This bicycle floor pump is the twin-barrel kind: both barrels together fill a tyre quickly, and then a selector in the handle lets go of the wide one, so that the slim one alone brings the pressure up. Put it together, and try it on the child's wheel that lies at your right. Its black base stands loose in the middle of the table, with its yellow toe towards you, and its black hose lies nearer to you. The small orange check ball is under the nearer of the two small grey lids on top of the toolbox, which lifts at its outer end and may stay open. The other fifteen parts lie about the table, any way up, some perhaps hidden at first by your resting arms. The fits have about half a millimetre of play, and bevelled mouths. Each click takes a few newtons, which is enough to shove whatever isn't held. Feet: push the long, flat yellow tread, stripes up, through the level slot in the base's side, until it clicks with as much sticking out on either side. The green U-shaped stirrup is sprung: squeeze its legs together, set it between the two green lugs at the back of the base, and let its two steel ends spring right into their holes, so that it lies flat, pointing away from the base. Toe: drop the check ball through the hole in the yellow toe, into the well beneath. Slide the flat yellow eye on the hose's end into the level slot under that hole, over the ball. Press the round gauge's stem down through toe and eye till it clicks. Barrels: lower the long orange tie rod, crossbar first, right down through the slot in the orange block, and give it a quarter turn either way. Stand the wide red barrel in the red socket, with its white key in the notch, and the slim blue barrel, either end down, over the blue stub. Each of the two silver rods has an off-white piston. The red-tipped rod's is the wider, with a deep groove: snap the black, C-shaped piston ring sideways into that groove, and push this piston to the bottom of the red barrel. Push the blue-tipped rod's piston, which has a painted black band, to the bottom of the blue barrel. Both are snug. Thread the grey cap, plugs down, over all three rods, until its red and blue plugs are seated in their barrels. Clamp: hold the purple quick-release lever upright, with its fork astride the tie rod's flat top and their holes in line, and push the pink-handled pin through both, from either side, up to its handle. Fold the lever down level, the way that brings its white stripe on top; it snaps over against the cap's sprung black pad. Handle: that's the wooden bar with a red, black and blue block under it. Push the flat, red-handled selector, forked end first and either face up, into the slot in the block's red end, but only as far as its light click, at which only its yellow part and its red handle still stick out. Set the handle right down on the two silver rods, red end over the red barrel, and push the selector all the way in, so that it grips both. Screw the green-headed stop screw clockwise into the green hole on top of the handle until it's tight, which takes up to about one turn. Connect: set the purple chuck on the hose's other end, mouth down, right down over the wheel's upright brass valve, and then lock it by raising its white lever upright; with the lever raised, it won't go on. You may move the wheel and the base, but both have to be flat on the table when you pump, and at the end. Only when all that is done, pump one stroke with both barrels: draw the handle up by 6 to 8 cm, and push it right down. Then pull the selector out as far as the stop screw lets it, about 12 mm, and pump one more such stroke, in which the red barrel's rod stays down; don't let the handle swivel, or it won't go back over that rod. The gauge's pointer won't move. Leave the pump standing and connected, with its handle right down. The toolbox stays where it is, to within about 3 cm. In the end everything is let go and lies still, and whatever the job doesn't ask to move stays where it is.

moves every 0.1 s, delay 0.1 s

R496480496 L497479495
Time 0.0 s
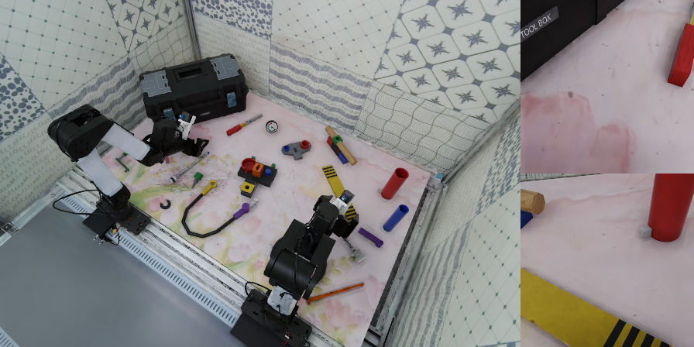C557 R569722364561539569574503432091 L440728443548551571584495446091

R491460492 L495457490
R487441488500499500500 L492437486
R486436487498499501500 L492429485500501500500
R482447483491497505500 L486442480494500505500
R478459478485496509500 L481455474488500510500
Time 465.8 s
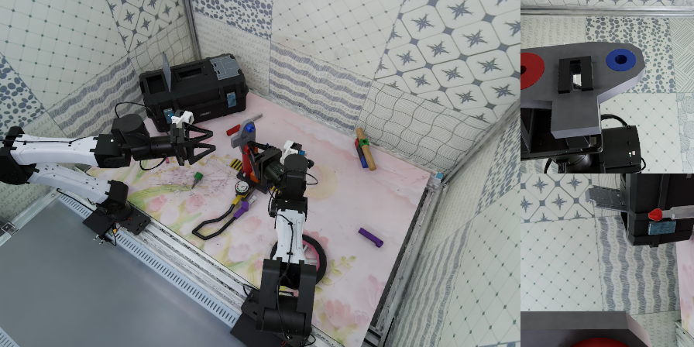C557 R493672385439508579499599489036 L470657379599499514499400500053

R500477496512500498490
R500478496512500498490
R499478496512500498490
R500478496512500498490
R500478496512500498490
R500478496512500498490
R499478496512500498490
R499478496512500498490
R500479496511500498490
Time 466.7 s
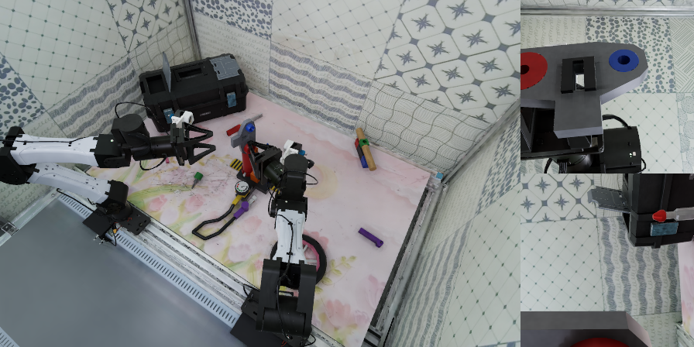C557 R493672385439507579499600491036 L470657379599499514499400500053

R500481497511500498490
R500482497510500498490
R499482497510500498490
R500482497510500499490
R500482497510500499490
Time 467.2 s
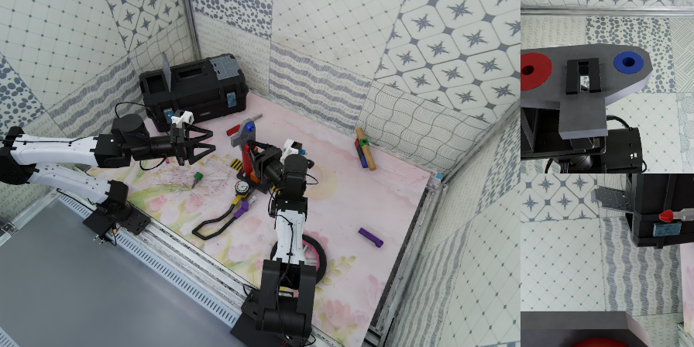C557 R493671385439506579499600492036 L470657379599499514499400500053

R500483497510500498490
R500483497509500498490
R500483497509500498490
R500483497509500498490 L506500501
R499483497509500498490 L511500501
R499483497509500498490 L515500502
R500483497509500498490 L512498501
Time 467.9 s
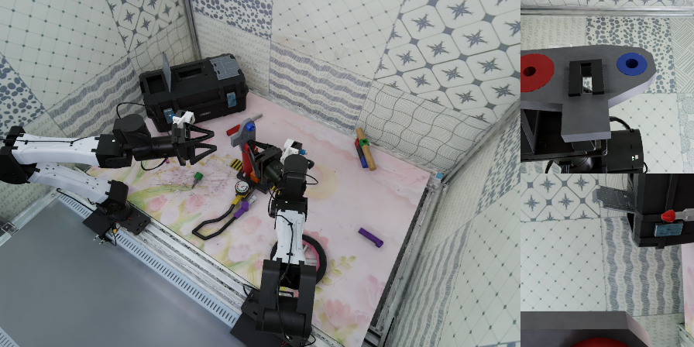C557 R493671385439506579499600492036 L472659379599501514501400501053

R500483497509500498490 L510493502500501498500
R500484497509500498490 L508488501500501497500
R500483497509500498490 L511488501500501497500
R500483497509500498490 L511488502500501497500
R500483497509500498490 L511487503501501497500
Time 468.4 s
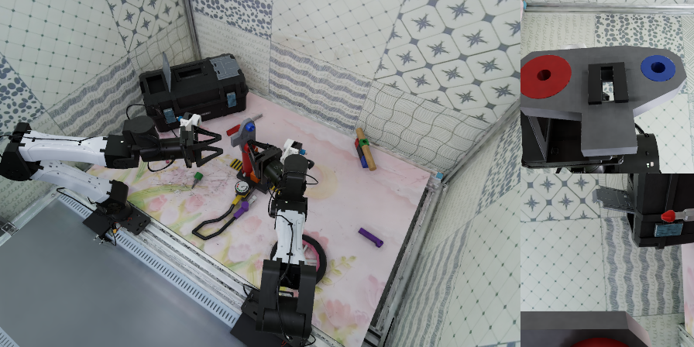C557 R493671385439506579499600492036 L476661379599502512502400501053

R499483497509500498490 L509486503501500497500
R499483497509500498490 L506486502501500497500
R500484497509500498490 L504486502501500496500
R501486498508500498490 L503487502501500497500
R500487498508500499490 L503489501
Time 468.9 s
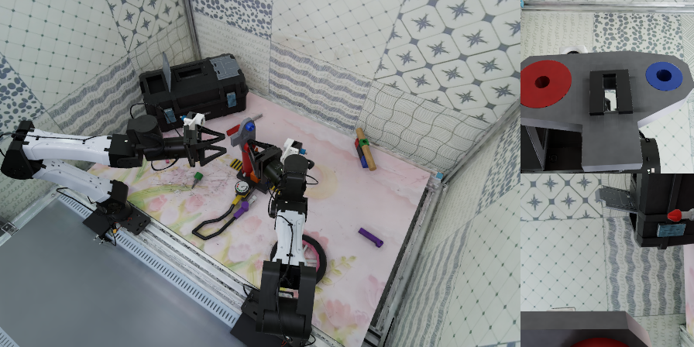C557 R493670385439505579499600493036 L477660379599501512501400501053

R499487498508500499490 L503490502
R499488498507500499490 L503490502
R500488498507500499490 L503490502
R501489498506500499490 L503490502
R500489498506500499490 L503490502
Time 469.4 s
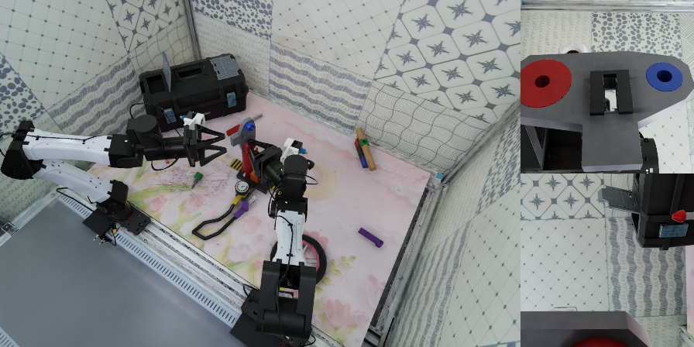C557 R493670385439504579499600494036 L477660379599501512501400501053

R500489498506500499490 L502491502
R499489498506500499490 L501495501
R500489498506500499490 L500498500
R500489498506500499490
R500489498506500499490
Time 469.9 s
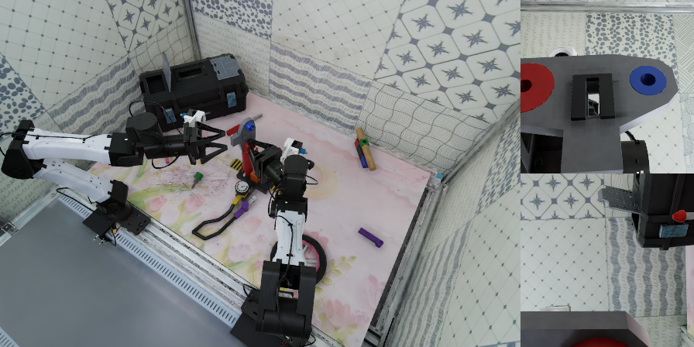C557 R493670385439504579499600494036 L478658380599500512499400501053

R500489498506500499490
R500489498506500499490
R500490498506500499490
R499491498505500499490
R499491498505500499490
R500492498505500499490
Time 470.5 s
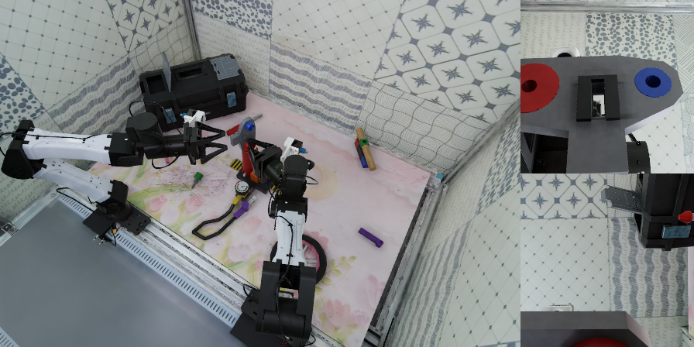C557 R493669385439503579500600496036 L478658380599500512500400500053

R501492498505500499490
R500493498504500499490
R499493498504500499490
R500493498504500499490
R500493498504500499490
R500493498504500499490 L506501502498500500500
R500493498504500499490 L511502504
R500493498504500499490 L512503504497500500500
R500493498504500499490 L511502504497500500500
R500493498504500499490 L509499503497500499500
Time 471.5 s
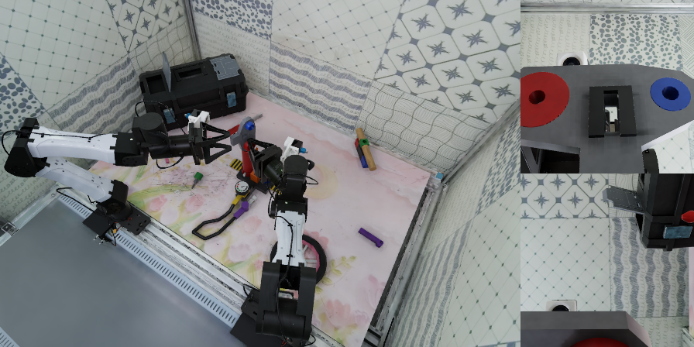C557 R493668385439503579500600497036 L481660381599502512502400501053

R500493499504500499490 L509497503497500498500
R500494499504500499490 L506497503497500499500
R500496499503500499490 L506498503497500499500
R500498499 L507498503497500499500
R499498499 L508499502497500499500
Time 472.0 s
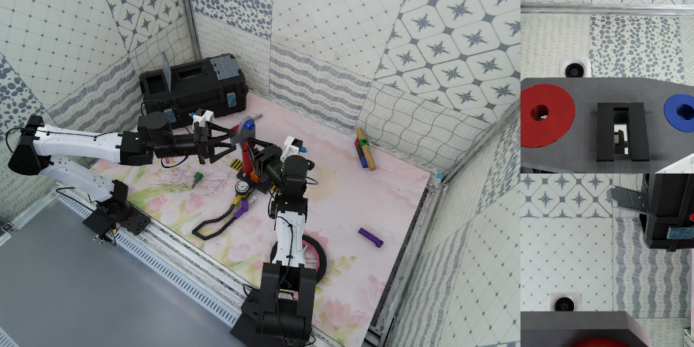C557 R493667385439501579500600498036 L484659381599501512501400501053

R499498500 L505500502
R500498500 L502499501
R501498500 L500498501
R500498500 L500498501
R500498500
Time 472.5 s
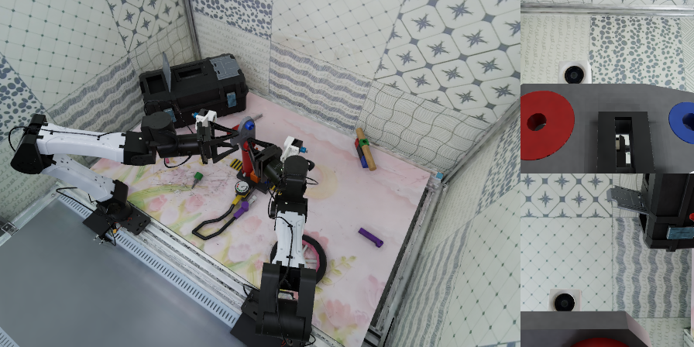C557 R493667385439501579500600498036 L486659381599501512501400502053

R500498500
R500498500
R500498500
R500498500
R500498500
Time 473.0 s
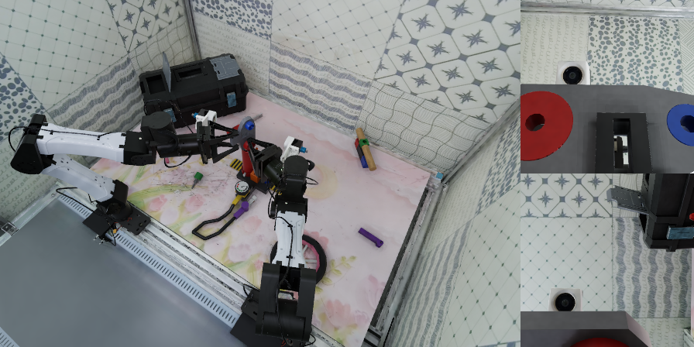C557 R493667385439501579500600498036 L486659382599501513500400503053

R500498500
R500498500
R500498500
hold
hold
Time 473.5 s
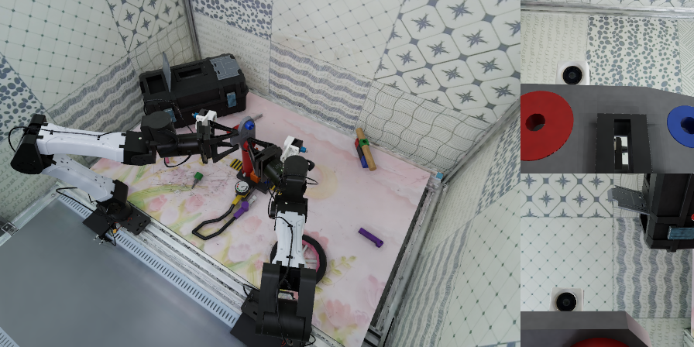C557 R493667385439501579500600499036 L486659382599500512500400504053

hold
hold
hold
L501498498502500501500
L501495496503499502500
L501496496503499502500
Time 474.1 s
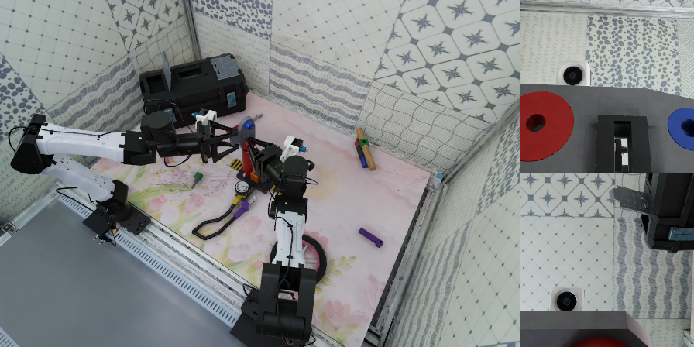C557 R493667385439500579501600500036 L486657382599499512499400504053

L501502498503499503500
L500509499502499504460
L500510499502499504460
L500507499502499503465
R500503500 L499505500502499502471
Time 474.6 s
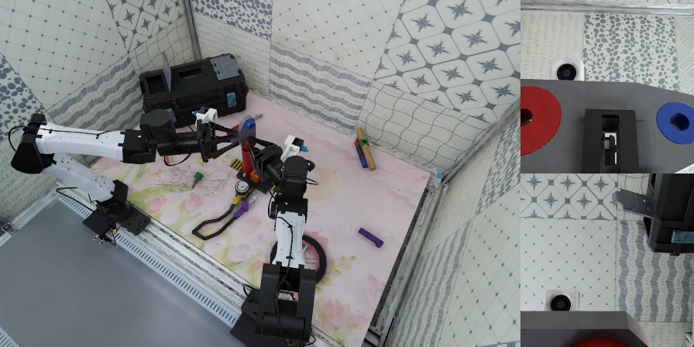C557 R494666385440499580501600501036 L486657381599500512500400503030

R500503500 L499505500502499502471
R499503500 L499505500502499502471
R499503500 L499505500
R499503500 L499505500
R499503500 L499505500
R499503500 L499505500
R499503500 L499505500
R499503500 L499505500
R499503500 L499504500
R500503500 L499505500
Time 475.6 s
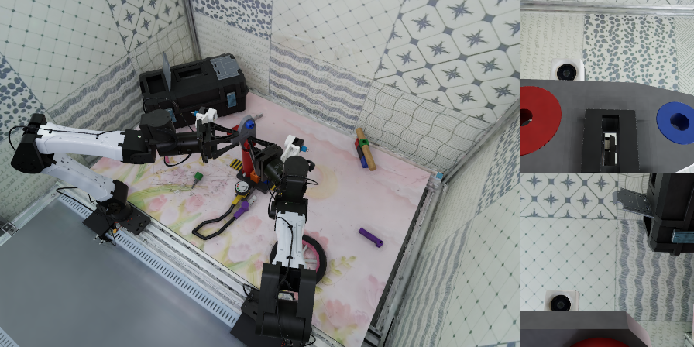C557 R494666385439499580501600502036 L486656381599500512499400502030

R500503500 L499505500
R500503500 L499505501
R499503500 L500505501
R499503500 L500505500
R499503500 L499505501
R500503501 L500505501
R500503501 L500505500
R500503500 L500505501
R500503500 L499505501
R500503501 L499505501
R500503500 L500505501
R500503500 L500505501
R500503500 L500505500
R500503500 L499505501
R500503500 L500505501
R499503500 L500505501
R499503500 L499505501
R501501500 L499505501
R503500501500501500490 L500505501
R502500500500500500520 L500505501
R502500500500500500520 L500505500
R501500500500500500518 L499505501
hold
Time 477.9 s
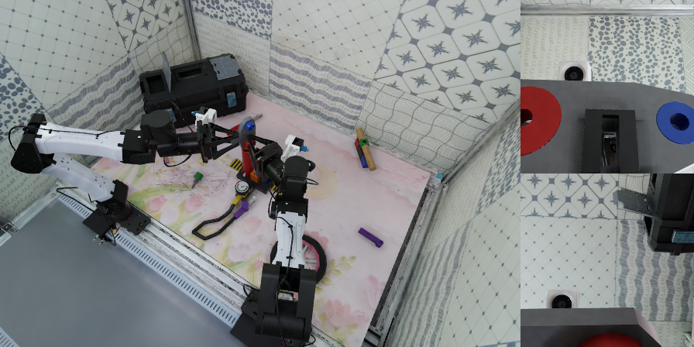C557 R494666385439499580501600502055 L486658381599503513503400499030

L500498499497500498490
L500497499497500498490
L500497499497501498490
L500496499497501497490
L500496498497501497490
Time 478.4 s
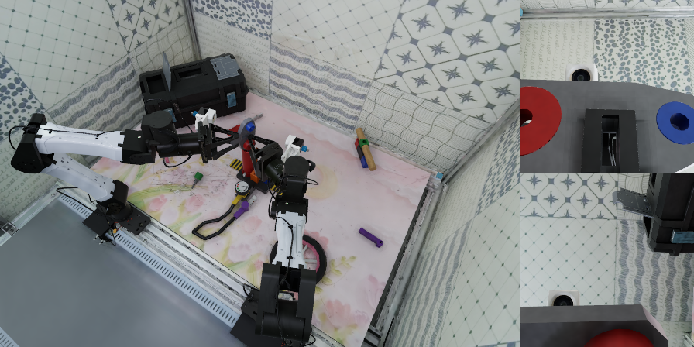C557 R494666385439499580501600502055 L486659381599503514504400498030

L500496499497501497490
L500496499497501497490
L500496498497501497490
L500496498496501497490
L500496498496501497490
L500496498496502497490
L500496498496502497490
L500496498496502497490
L500496498496502497490
L500496498496502497490
L500496498496502497490
L500496498497501497490
L500496498497501497490
L500496498498501498490
L500496499498501498490
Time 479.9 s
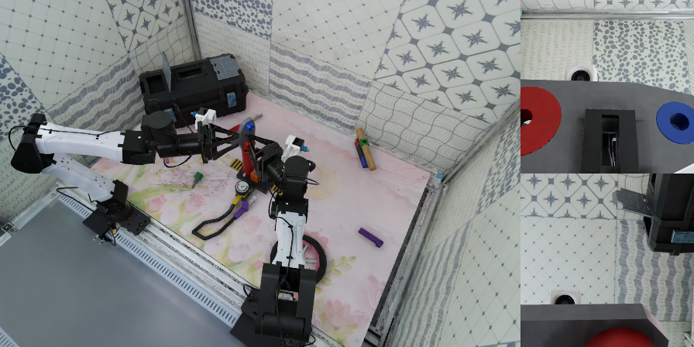C557 R494666385439499579501600502055 L486659382599503515503400500030

L500496499
L500496499
L500496498
L500496498
L500496498
L500496499
L500497499
